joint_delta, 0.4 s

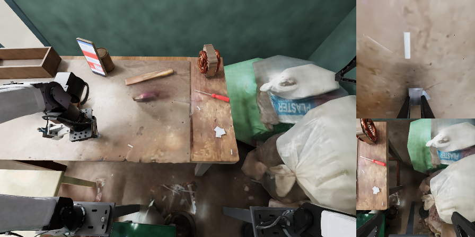R joints -12 77 98 -84 -5 -10, 276 -353 303, 47 0 -88, -1 -100 -1, 95. L joints 2 93 50 -47 0 -103, 258 318 15, 1 0 -100, 97 25 1, 15. Camera 53 6 543, 46 2 -89, 2 -100 -1

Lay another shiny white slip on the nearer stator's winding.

L573507640361501649498
